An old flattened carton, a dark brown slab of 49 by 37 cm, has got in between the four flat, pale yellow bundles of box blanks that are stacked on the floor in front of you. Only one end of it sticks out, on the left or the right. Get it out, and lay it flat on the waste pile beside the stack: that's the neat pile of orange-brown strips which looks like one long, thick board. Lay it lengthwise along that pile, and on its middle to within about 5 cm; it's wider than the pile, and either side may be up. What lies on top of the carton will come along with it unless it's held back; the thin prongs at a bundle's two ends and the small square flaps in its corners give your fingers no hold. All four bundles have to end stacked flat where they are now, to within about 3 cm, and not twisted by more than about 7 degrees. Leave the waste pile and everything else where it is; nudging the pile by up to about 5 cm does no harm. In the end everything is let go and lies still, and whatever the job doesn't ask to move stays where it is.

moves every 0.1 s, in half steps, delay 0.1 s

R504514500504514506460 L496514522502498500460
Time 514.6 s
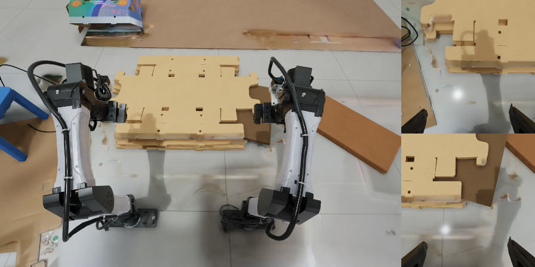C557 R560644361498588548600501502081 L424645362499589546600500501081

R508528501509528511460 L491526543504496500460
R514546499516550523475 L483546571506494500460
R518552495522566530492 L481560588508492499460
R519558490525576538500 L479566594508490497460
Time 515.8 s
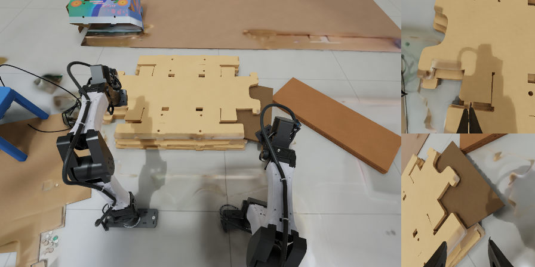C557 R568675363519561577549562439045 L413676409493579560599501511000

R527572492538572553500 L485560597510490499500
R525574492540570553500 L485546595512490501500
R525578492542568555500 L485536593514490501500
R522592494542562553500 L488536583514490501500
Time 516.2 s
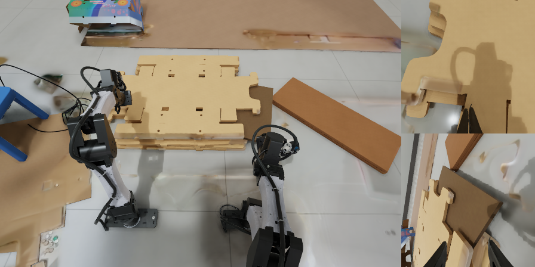C557 R571686364531545584513585450045 L410689423490577563599501515000

R516606497542556551500 L490540575512492501500
R508606493525542542500 L492534559510494499500
R503600488511530533500 L496522548510494499500
R505552490506520520500 L499500534510496501500
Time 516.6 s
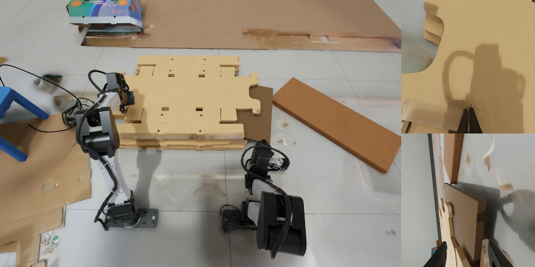C557 R571701366538538584487592464045 L408699429489576564598500517000

R505528490501512510500 L500484528508496501500
R506504494502508504500 L502478522508498501500
R504500496502506502500 L504478522508498499500
R502500498 L504482520506498500500
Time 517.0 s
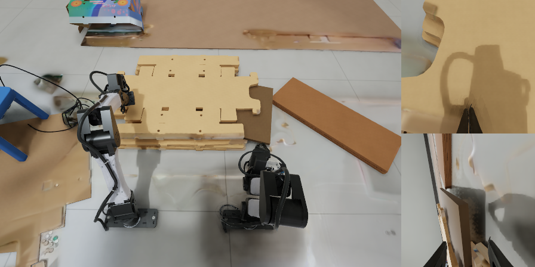C557 R572703365539539583484592464045 L408698430488575565598500518000

L504482520506498500500
L503486514
L503494508
hold
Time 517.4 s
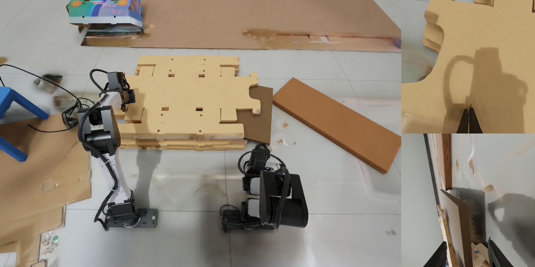C557 R572703365541539583483592465045 L408696432488574566598500518000

hold
hold
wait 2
R508504519508504495500 L500510500
R515510539517508491500 L500520500
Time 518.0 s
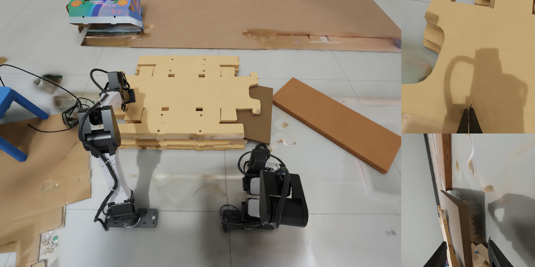C557 R572700366542534585484594471045 L408696433487573567598500519000

R520528549511512489500 L502532498
R524534554505516490500 L501544492
R525512566509518489500 L503556486
R525504570509518489500 L503566482492500499500
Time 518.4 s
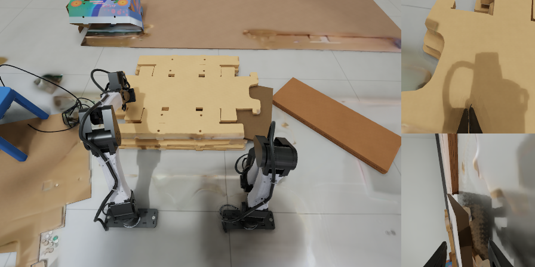C557 R575706374548527583485596477045 L408697435487571570598500519000

R523500558507516491500 L502564480490500499500
R520496551508514493500 L504558480490500499500
R515494533506510494500 L502542480492500499500
R510494521504506496500 L502534480492500499500
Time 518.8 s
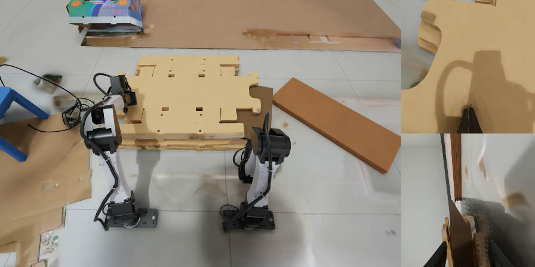C557 R577708381555524580486597481045 L408702435487571569598500519000

R505494514 L502534480492500499500
R503492514 L502534480492500499500
R501492514 L504534480492500499500
R501492516 L504534480492500499500
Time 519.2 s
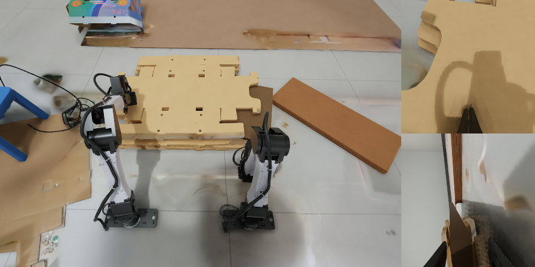C557 R578708381556523579487597481045 L408702435487571569598500519000

R501494512 L504532480492500499500
R500498506 L504532480490500499500
L504532480490500499500
L504532480490500499500
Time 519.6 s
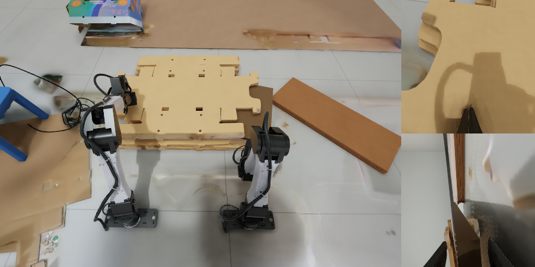C557 R578707383556522580487598482045 L408702435486570570598500519000

L502532480490500499500
L502532480490500497500
L503530482490500497500
L503530482490500497500
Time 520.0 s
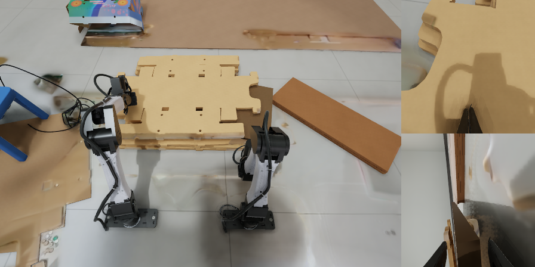C557 R578707383556522580488598482045 L408702435486570570598500519000

L503528484490500499500
L503528484492500499500
L503528484492500499500
L503528484490500499500
L503528484490500497500
L503528484490500497500
L503528484490500499500
L503528484490500499500
L503528484490500497500
L503528484490500497500
R500500500500500500460 L503528484490500497500
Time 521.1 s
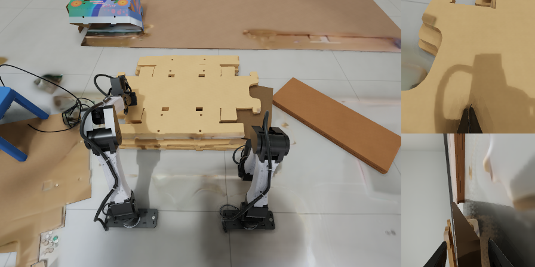C557 R578707383556522580488598482045 L408702435486569571598500519000

R500500500500500500460 L503528484490500499500
R500502500500500500476 L503528484490500497500
R498506500502500506476 L503528484490500499500
R498506498502500506476 L503528484490500499500
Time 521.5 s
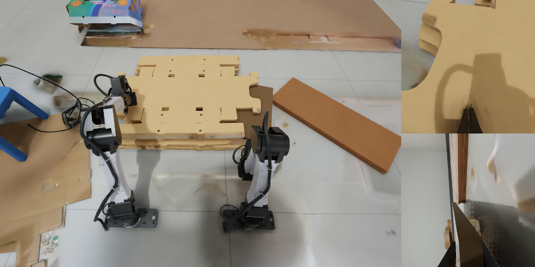C557 R578706383557521580490598481025 L408702435486570571598500519000

R498500498 L501528484490500499500
R498498498 L503528486490500499500
R498490500504500504490 L503528486490500499500
R498484498506500504490 L501528486490500499500
R500460500510498497490 L501528486490500499500
R500436500515496493490 L503528486490500499500
R502404498519494487490 L503528486490500499500
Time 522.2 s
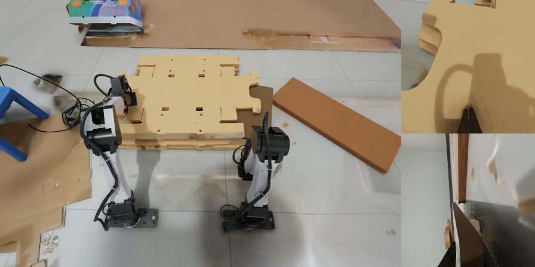C557 R578704383557519580493598482024 L408702435486570570598500519000

R502386498523494482490 L503526486492500499500
R502374496527492480490 L501528486492500499500
R506370494528492478480 L503536484490500497500
R517376489529494480483 L503542484488500497500
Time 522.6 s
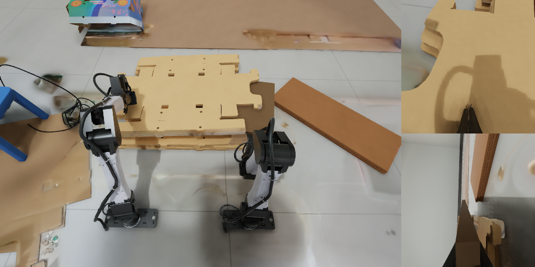C557 R578690384554507584505599488016 L408700435486568572598500519000

R529372484533496479484 L503544484488502497500
R556392476531498484484 L503544484488502497500
R580410466529502492484 L503544484488502497500
R604422464530504496490 L503540488488502497500
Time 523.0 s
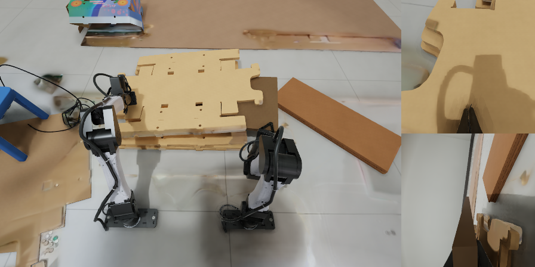C557 R584683383548502588513599491016 L408701434486570570598500519000

R616424465530506498490 L501536490490502497500
R626426468532508498490 L501534492492502499500
R628426474532508498490 L500530494494500498500
R633424480532508498490 L500530494494500498500
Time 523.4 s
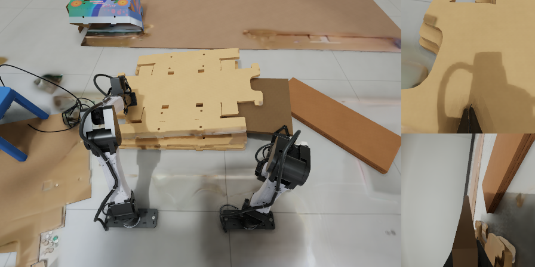C557 R598684379546501589513599492016 L408702434486570570598500519000

R637420481532510498490 L500530494494500498500
R643418479532512496490 L500530494494500498500
R647418477532512496490 L500528494494500498500
R648424475532514496490 L500528494494500498500
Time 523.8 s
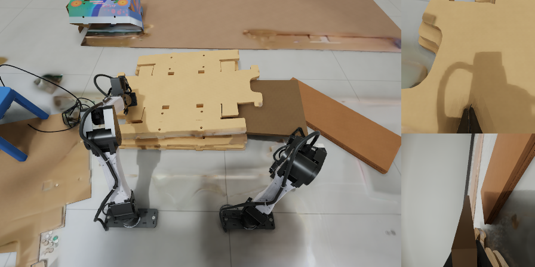C557 R617685378542501591512599493016 L408702434486571570598500519000

R648428473532518496490 L500528494494500498500
R616462473526520504490 L500526494494500498500
R586496473521522510490 L500526494494500498500
R560518477515524513490 L500524494
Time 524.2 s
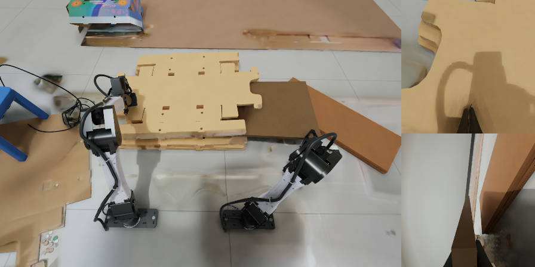C557 R626691378540502592507600495016 L408702434487571569598500519000

R547528482509524513490 L498524494
R537536487501524516490 L498522494
R525550492495524518490 L498522494
R522550494495522516490 L498522494
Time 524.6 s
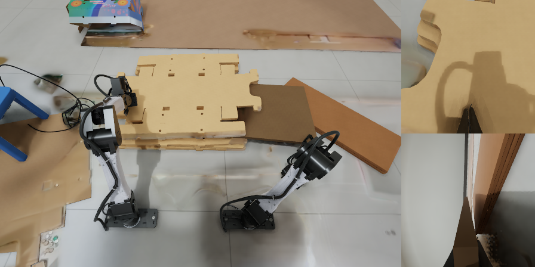C557 R627698377542506591502600493016 L408702434487571569598500519000

R520548494495522514490 L498522494
R520534494497520512490 L498522494
R519526492497520510490 L498522494
R519518492499520508490 L498522494
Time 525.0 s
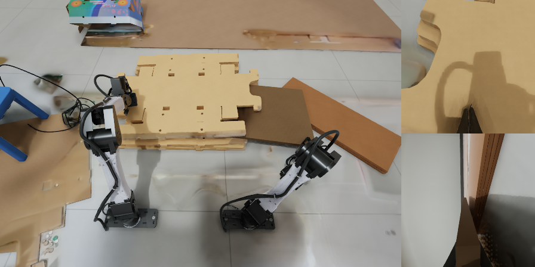C557 R627702377542508590499600492017 L408702434487571569598500519000

R519516492499520508490 L498522494
R519516492499520508490 L498522494
R519516492497520508490 L498522494
R519514492498520506490 L498522494
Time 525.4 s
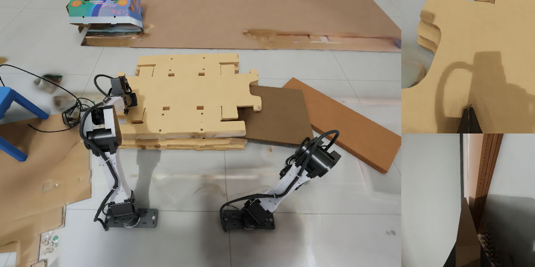C557 R627703377542508590498600492017 L408702434487571569598500519000

R519512492498520506490 L498522494
R519512492498520506490 L498522494
R519512490498520506490 L498522494
R519512490498520506490 L498522494
R519512490498520506490 L498522494
R519512492498520506490 L498522494
R519512490496520506490 L498522494
R519512490496520506529 L498522494
R519510492498520506529 L498522494
R517502493500516502520 L498520494
R512492493502508494500 L498520494
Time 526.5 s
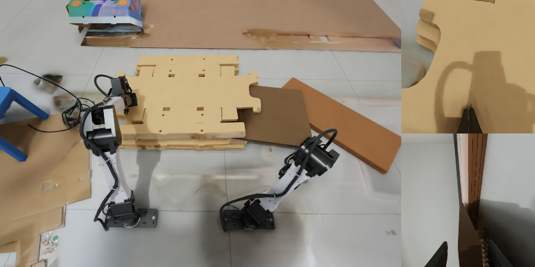C557 R629705377550512586491599492044 L409703434487571569598500519000

R502492496499500492500 L498520494
R498494500499496492500 L498520494
R494502500492494499500 L498520494
R494508500486494501500 L498520494
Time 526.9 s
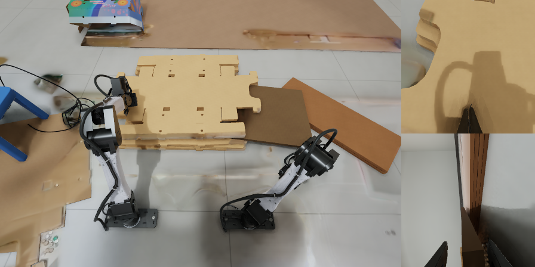C557 R630706376551512585491599491044 L409703434487571569598500519000

R476504500486494501500 L498520494
R460488499492494499500 L498520494
R426490498492494499500 L498520494
R402490502492496499500 L498520494
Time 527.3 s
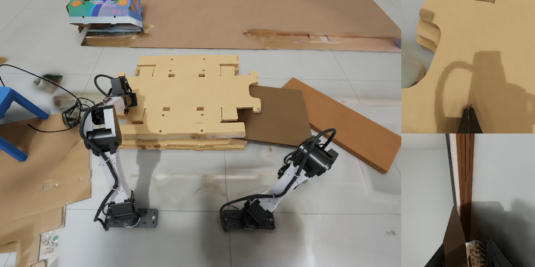C557 R622709376549521585487598483044 L409703434487571569598500519000

R380486509494498498500 L498520494
R369486512 L498520494
R367486512498502498500 L498520494
R374486508498508500500 L498520494
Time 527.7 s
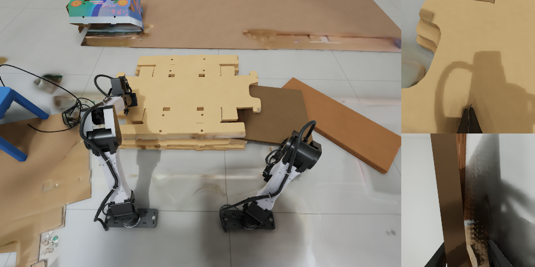C557 R600709379544524586489597479044 L409703434487571569598500519000

R388486511498510500500 L498520494
R399486512502512500500 L498520494
R435486511504516500500 L498520494
R465488511506516500500 L498520494
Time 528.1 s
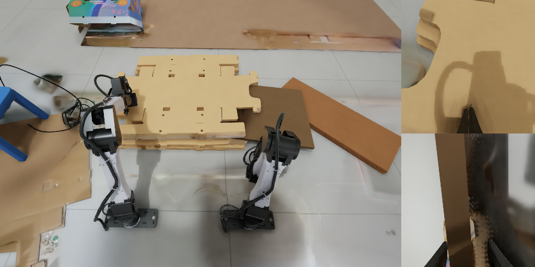C557 R578709384543525587490597477044 L409703434487571569598500519000

R494486504506516500500 L498520494
R504486504506512500500 L498520494
R506488504506508500500 L498520494
R504490506 L498520494
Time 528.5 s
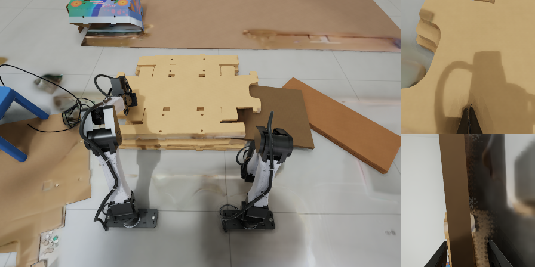C557 R578708383548524584489597478044 L409703434487571569598500519000

R501490508 L498520494
R499492508 L498520494
R499494508 L498520494
R498496506 L498520494
